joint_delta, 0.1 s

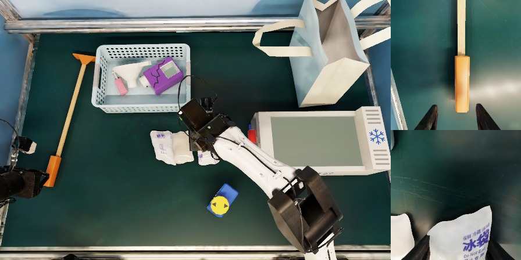R joints 40 126 94 -46 7 36, 375 -30 14, 23 2 -97, 6 -100 0, 61. L joints 39 86 52 -42 16 45, 257 451 71, 34 -7 -94, -17 -99 1, 46. Camera 150 -1 853, 29 1 -96, 0 -100 -1

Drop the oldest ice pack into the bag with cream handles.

R501499504492504500459 L500500500500500500501
